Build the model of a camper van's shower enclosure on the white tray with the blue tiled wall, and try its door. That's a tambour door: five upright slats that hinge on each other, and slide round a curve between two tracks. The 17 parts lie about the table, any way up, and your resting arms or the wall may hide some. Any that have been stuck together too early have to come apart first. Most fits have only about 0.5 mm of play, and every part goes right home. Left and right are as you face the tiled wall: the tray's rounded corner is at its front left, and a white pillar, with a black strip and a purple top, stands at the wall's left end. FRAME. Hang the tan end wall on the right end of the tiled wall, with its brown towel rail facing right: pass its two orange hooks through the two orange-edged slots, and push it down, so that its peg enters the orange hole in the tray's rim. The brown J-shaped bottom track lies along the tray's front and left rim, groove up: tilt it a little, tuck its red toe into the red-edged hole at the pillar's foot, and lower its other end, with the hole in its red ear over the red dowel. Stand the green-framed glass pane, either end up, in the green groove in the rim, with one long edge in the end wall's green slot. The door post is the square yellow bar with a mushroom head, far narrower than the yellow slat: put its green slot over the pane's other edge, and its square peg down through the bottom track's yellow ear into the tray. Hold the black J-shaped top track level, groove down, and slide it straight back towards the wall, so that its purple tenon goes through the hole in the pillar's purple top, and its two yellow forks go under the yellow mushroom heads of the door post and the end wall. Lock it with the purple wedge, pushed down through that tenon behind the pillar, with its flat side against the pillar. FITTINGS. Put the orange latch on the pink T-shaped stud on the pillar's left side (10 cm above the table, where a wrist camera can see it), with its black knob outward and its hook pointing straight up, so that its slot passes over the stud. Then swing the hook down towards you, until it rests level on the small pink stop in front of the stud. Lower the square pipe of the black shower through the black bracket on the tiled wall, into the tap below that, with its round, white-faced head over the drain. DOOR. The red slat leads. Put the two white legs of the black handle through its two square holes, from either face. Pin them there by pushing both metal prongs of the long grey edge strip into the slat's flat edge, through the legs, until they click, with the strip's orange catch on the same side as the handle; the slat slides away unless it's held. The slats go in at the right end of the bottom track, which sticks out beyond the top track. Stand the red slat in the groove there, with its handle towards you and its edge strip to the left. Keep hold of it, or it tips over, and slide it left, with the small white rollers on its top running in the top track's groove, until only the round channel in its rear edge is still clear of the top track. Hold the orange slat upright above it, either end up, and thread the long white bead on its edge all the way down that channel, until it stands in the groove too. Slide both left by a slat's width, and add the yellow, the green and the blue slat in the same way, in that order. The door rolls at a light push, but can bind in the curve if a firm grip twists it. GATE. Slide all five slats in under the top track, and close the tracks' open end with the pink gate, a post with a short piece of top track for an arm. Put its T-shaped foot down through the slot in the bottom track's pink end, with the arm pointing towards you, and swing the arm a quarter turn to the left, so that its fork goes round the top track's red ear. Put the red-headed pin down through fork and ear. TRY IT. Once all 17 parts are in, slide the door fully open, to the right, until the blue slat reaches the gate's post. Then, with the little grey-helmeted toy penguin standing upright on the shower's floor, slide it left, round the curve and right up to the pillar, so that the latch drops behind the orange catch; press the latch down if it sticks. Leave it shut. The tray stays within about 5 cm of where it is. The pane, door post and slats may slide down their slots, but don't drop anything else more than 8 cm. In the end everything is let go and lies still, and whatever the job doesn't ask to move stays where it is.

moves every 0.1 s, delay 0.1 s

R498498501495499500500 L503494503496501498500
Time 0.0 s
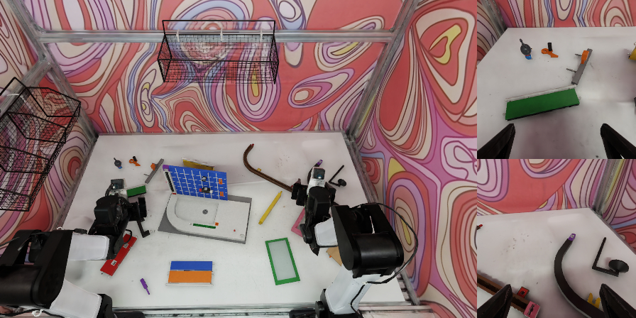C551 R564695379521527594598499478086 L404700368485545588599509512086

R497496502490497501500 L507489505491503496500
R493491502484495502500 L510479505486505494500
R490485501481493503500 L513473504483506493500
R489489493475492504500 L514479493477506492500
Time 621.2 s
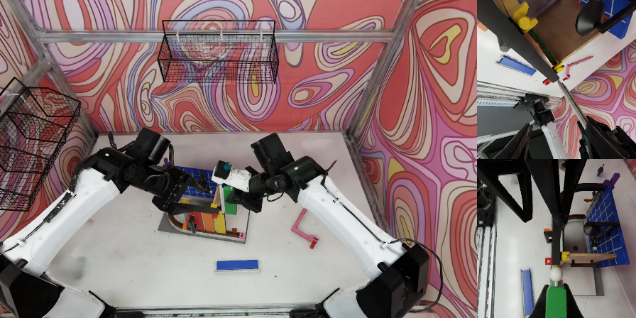C551 R495652339428568516520498598011 L470655338562578506551454573054

R500502499
R500502499
R500502499
R500502500
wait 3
R499502500
R499504500
R499505500
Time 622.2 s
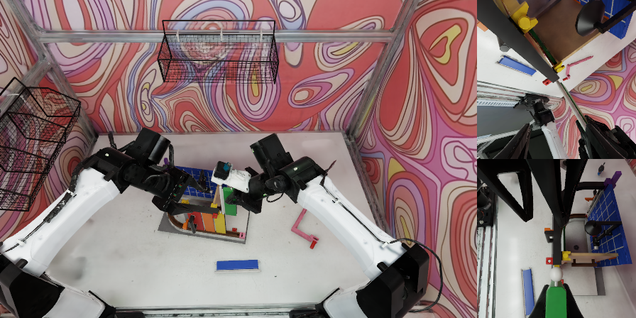C551 R495653339428568515520499598011 L470655338562578506551454573054

R499505501
R499504502
R498503502
R498503502
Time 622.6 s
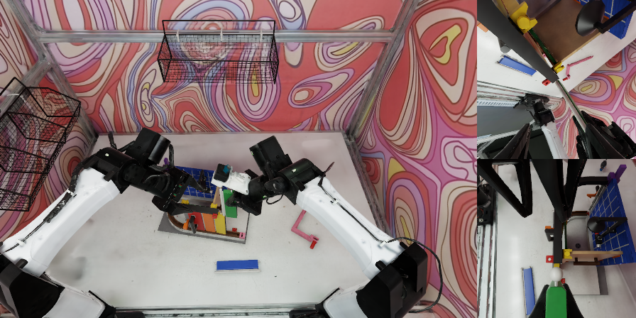C551 R495656339429569515520500598011 L470655338562578506551454573054

R498503502
R499501502
R499499501
R499497501
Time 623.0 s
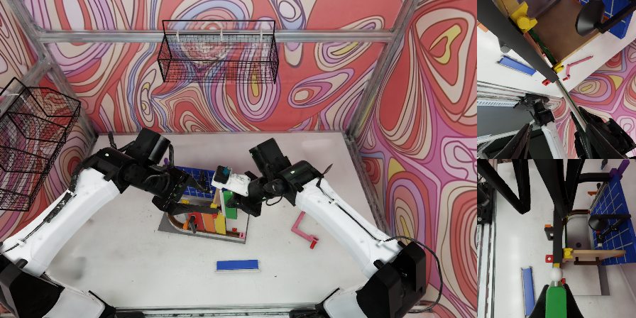C551 R495657339429569514520500598011 L470655338562578506551454573054

R499496501
R499496501
R499496501
R499496501
R499497501
R499498502
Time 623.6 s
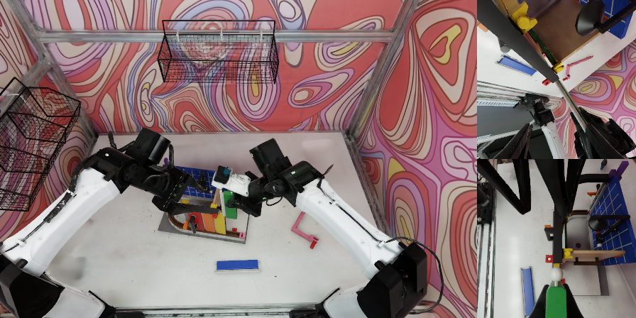C551 R495656339429568515520499598011 L470655338562578506551454573054

R499499501
R499499501
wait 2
R500507502
R501514503
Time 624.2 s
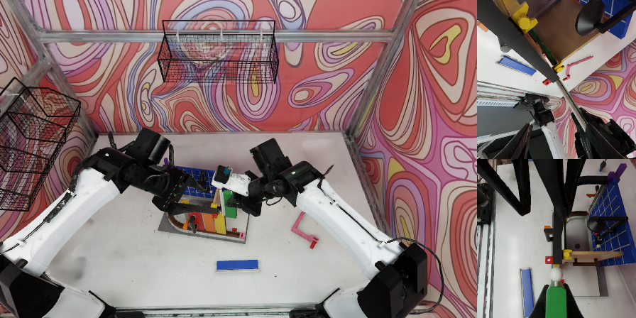C551 R494656339428568516520498598011 L470655338562578506551454573054

R501521503
R501522503
R500522503
R500523503
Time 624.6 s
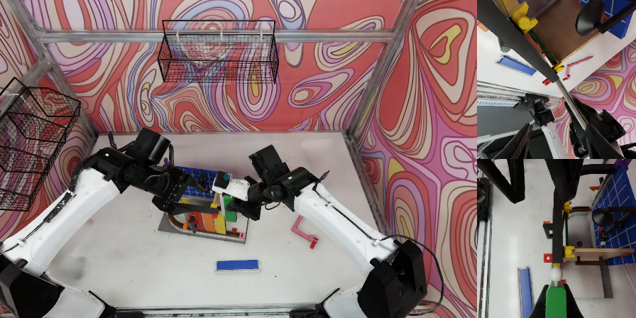C551 R494664339429569515520499598011 L470655338562578506551454573054

R500524503
R500525503
R500525503
R500526503
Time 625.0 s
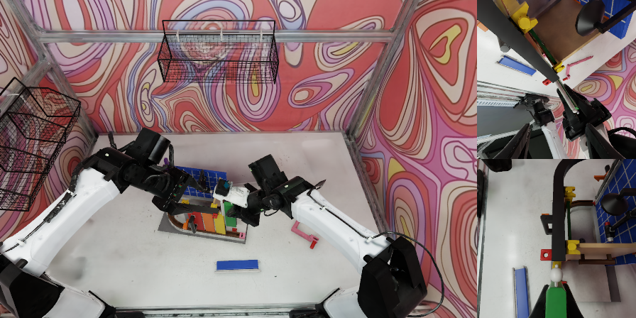C551 R494674339429568515520499598011 L470655338562578506551454573054

R500526503
R500525504
R500521504
R500519504
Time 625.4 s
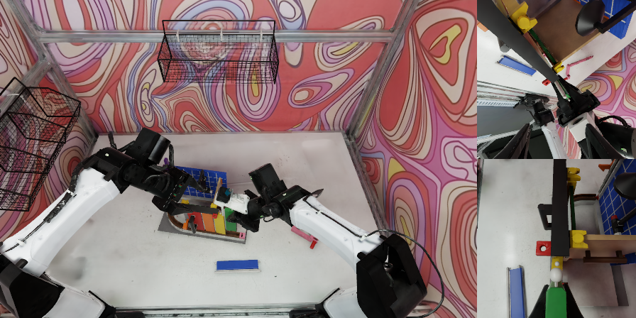C551 R495680339428568516520498598011 L470655338562578506551454573054

R500517504
R500516504
R500512504
R500511504
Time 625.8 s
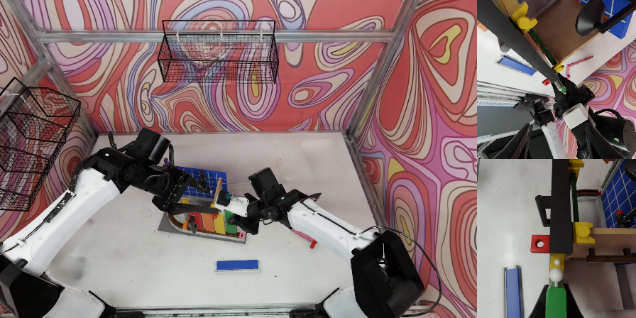C551 R494683339428568516520498598011 L470655338562578506551454573054

R501511503
R501514503
R501515503
R501512503
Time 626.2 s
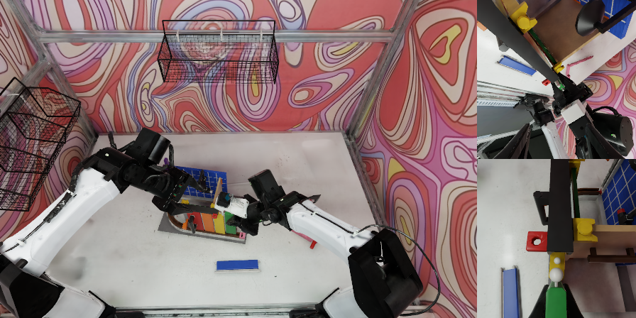C551 R494685339428568516520498598011 L470655338562578506551454573054

R501509502
R502506502
R502506502
R502506502
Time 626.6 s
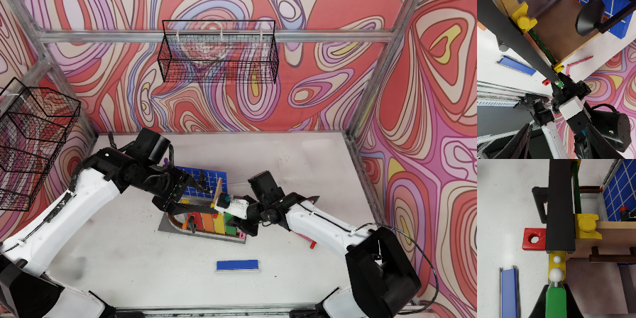C551 R494686339428568516520498598011 L470655338562578506551454573054

R502506502
R501505502
R501504501
R501502500
hold
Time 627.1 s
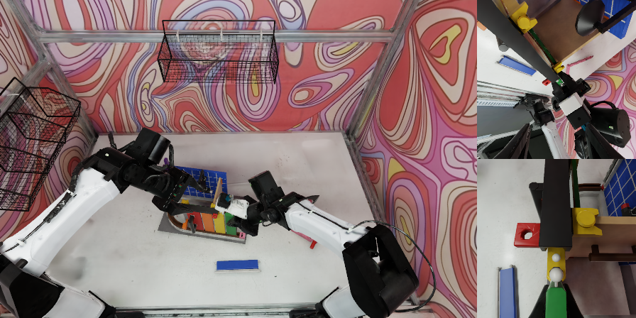C551 R494687340428568515519499598011 L470655338562578506551454573054

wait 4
R497501500
R493501499
R489501500
R487501502
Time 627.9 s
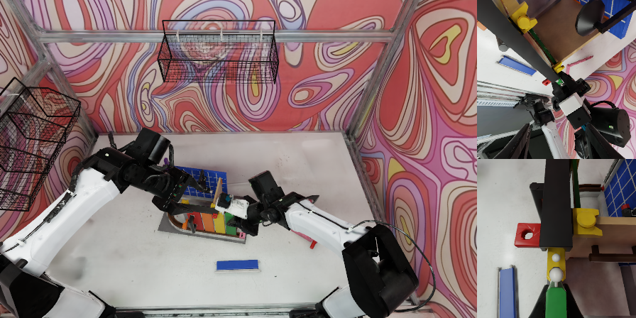C551 R494687340427567515519498598011 L470655338562578506551454573054

R486501503
R487501503
R491501502
R491501502
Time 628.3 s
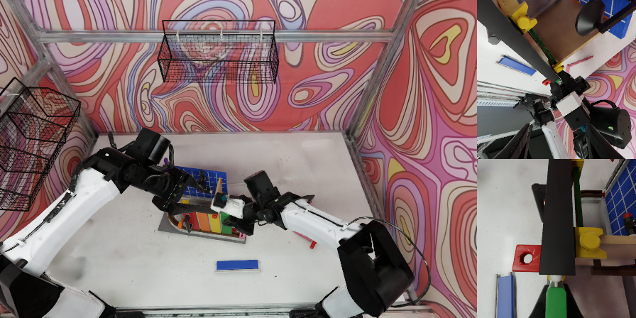C551 R490687340426566515518498598011 L470655338562578506551454573054

R491501502
R491501502
R490501502
R490501503
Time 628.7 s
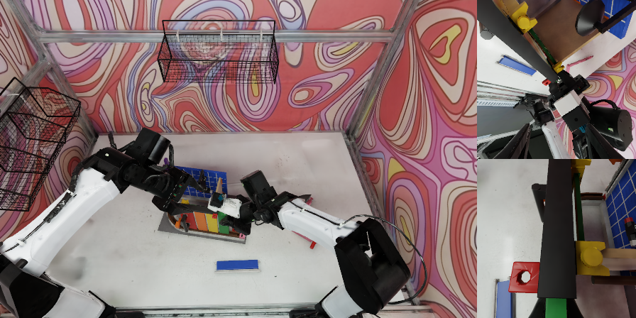C551 R489687340427566515518498598011 L470655338562578506551454573054

R491501502
R493501502
R496501502
R497501501
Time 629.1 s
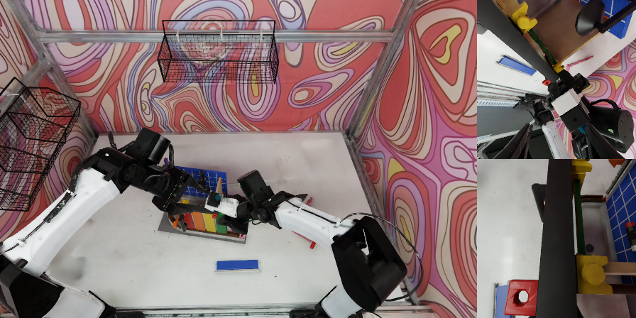C551 R487687341427566515518498598011 L470655338562578506551454573054

R497501501
R497501501
R498501501
hold
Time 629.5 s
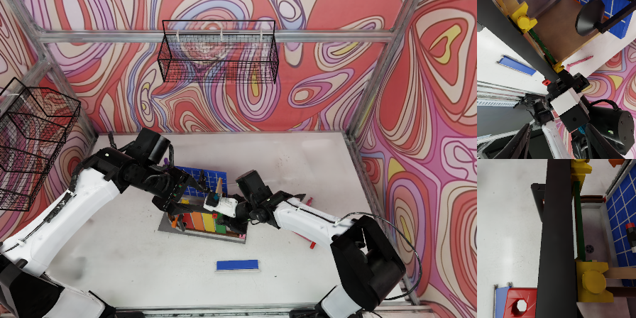C551 R486687341427567515519498598011 L470655338562578506551454573054

hold
R502501501
hold
hold
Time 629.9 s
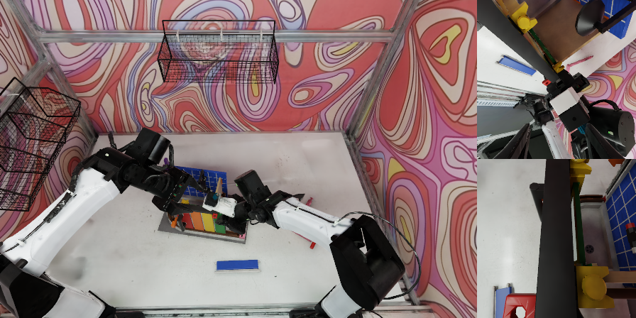C551 R486687341428567515519499598011 L470655338562578506551454573054

hold
hold
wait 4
R500501499500499500514 L488497505
R500501499500499500512 L476495510
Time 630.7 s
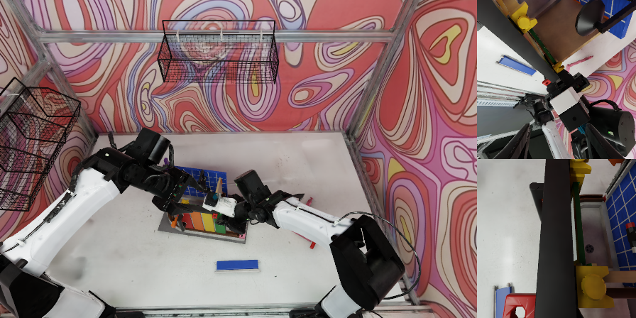C551 R486688341428568515520499598016 L470655338562578506551454572054

R505494499500499501507 L466492513
R511486499 L462489513
R520477497501500502500 L476493506
R526467496501500502500 L489499499498503500500
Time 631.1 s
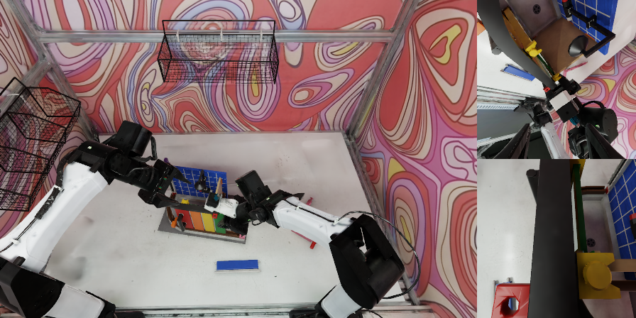C551 R491687341431571516522500598023 L458651344562578510549451572054

R528469488499501497505 L498503496497503500500
R529479482495502492505 L500502497497502500500
R521494472491500485508 L500502498497501500500
R516505466489498481505 L500502498497501500500
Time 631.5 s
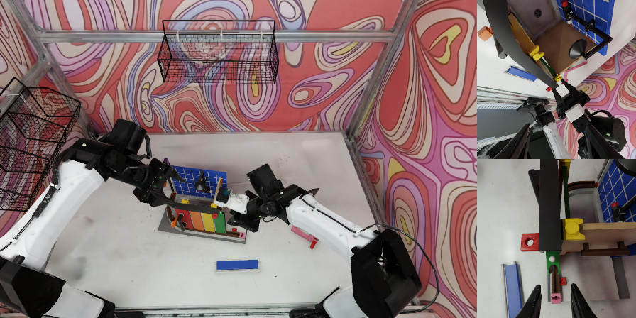C551 R497681339436576515524501597029 L458652343562578508551452571054

R509510463489496479507
R504513459489493478505
R503516460490493477508
R504516462490494476505 L500498502
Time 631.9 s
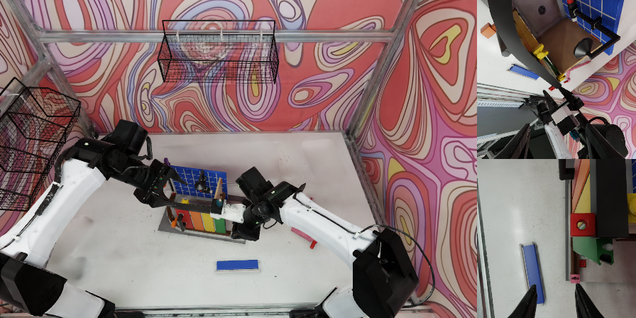C551 R497685327456590502516505599040 L458652342562578506552453572054

R504515466492494476507 L500498501
R504513469493495476505
R502514473496495476508
R500513476497494476506
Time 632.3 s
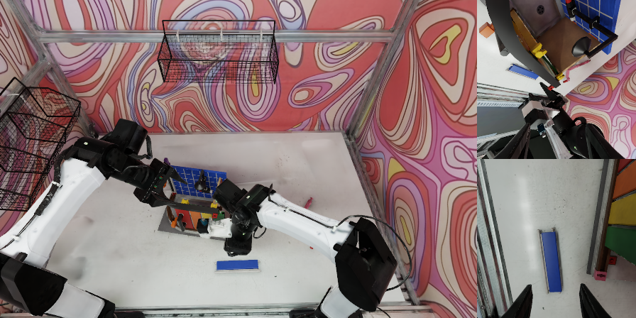C551 R494689320475597496509507599047 L458652343563578506551453572054

R497512480500494476509
R496511484502495476506
R493511488505496476505
R492511492506496476500
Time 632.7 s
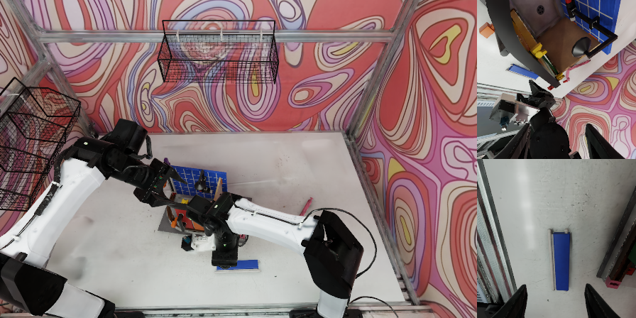C551 R487694314501600498500502600057 L458652343563578506551453572054

R497508495505498482500
R501509498503500486500
R505508499502502489500
R501508500501501491500
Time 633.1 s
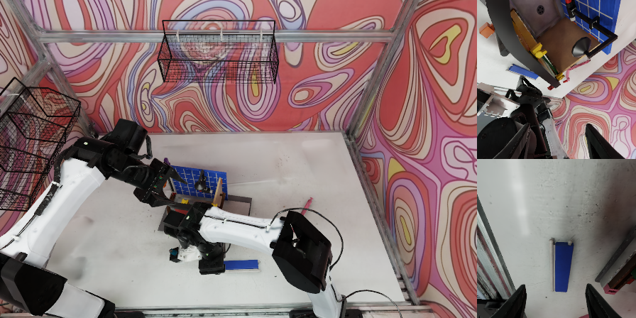C551 R483698314513599502498498600057 L458652343563578506551453572054

R499509499501501492500
R500507497500500493500
R500506496500500494500
R501505496500501494500
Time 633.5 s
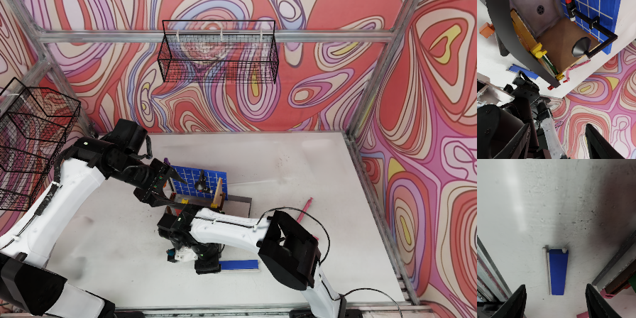C551 R481701315517598504498497600057 L458652343563578506551453572054

R500505496500501494500
R500506496500500494500
R502504496499500495500
R505501495499500496500
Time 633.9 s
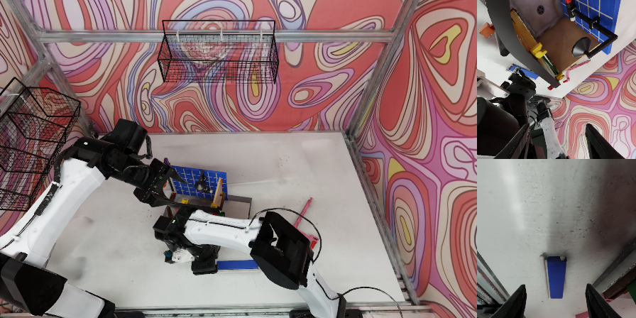C551 R480703315520598505498496600057 L458652343563578506551453572054

R506499495499501496500
R506498495499501497500
R506498495498501497500
R506498495498501497500
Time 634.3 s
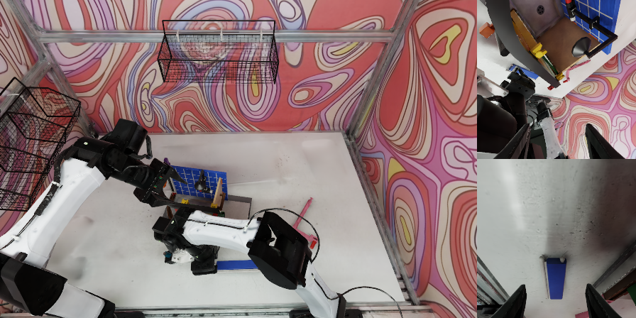C551 R480703315521598505498496600057 L458652343563578506551453572054

R505499495499500497500
R503499496
R501500497
hold
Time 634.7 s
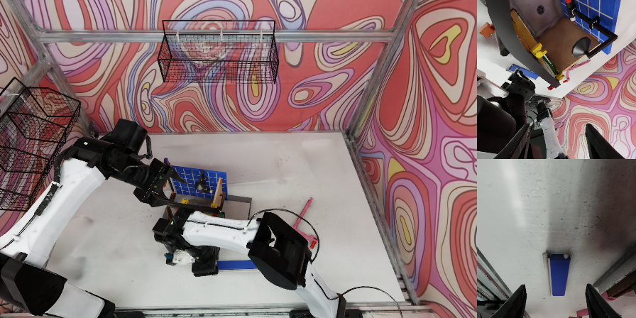C551 R481703314523597504498496600057 L458652343563578506551453572054

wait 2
R502509502
R504517503500501501500
R504518504
R504520504
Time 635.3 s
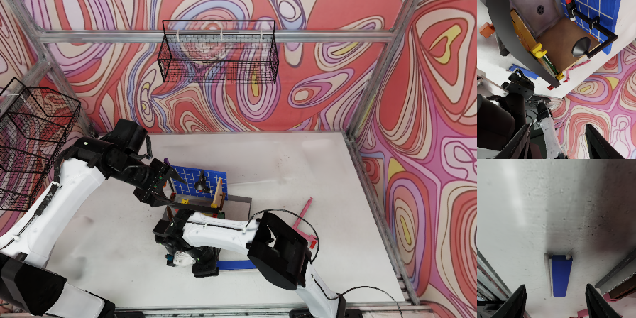C551 R482705313524597503498497600057 L458652343563578506551453572054

R500518504
R501518504
R501514505
R501513505
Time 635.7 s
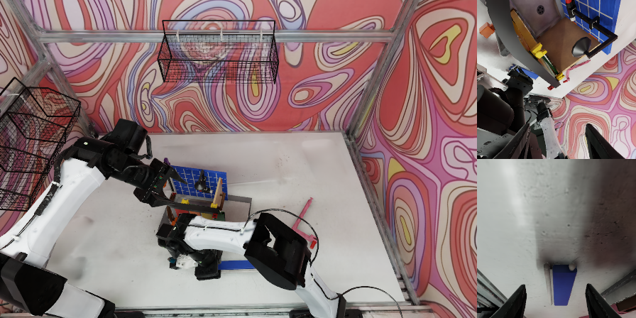C551 R482709313524597504498497600057 L458652343563578506551453572054

R501513505
R503514504
R503513504
R503512504
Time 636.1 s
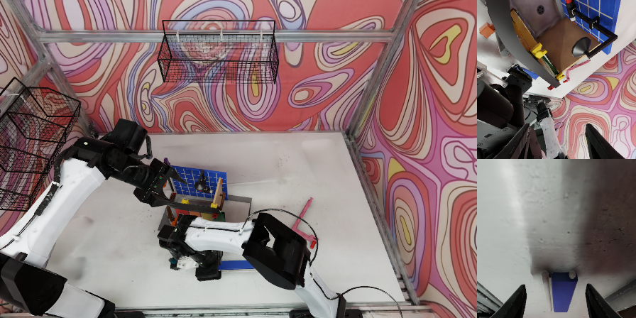C551 R483711313523597504498496600057 L458652343563578506551453572054

R502511504
R502510504
R502508504
R502507504
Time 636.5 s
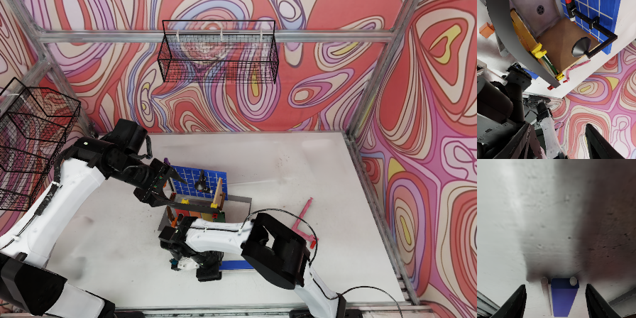C551 R483712314523597504498496600057 L458652343563578506551453572054

R503506504
R503506504
R503506503
R502504503
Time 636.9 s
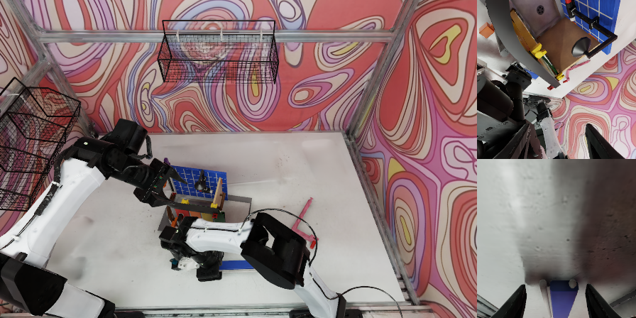C551 R483713314523597504499496600057 L458652343563578506551453572054

R500502502
hold
hold
R500501501500500500460
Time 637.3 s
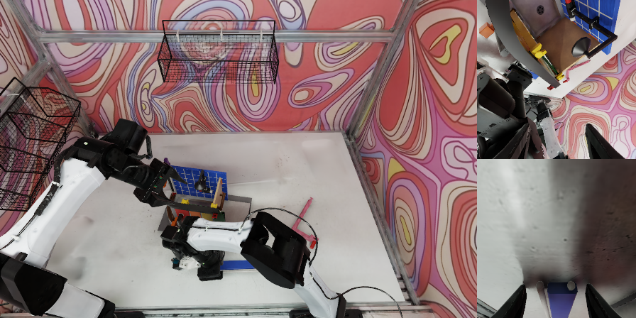C551 R483714314523597504499496600057 L458652343563578506551453572054

R499501501500500500460
R500501500500500500460
R500501500500500500464
R500501500500500500464
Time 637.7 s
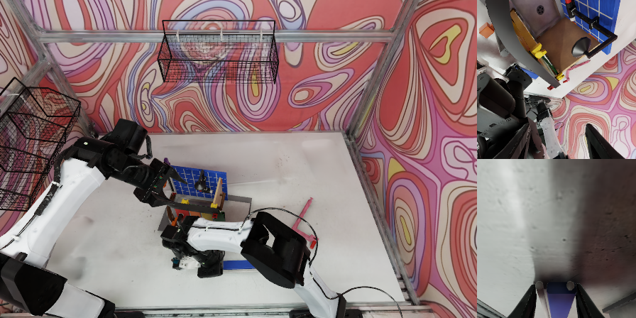C551 R483714314523597504498496600037 L458652343563578506551453572054

R500501500500500500464
R500495500
R500488500
R499477500
R500467500
R500468499
R503474498
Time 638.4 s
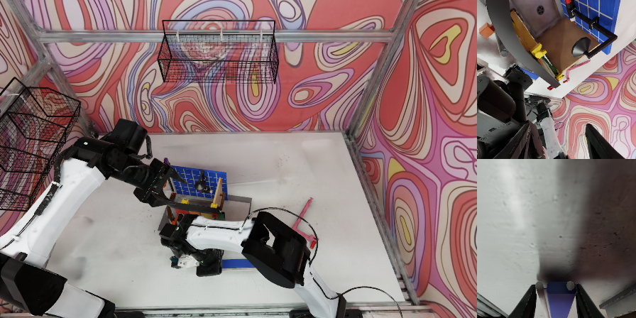C551 R482711315522597504498496600037 L458652343562578506551453572054

R505478497
R504480497
R502480498
R501480498
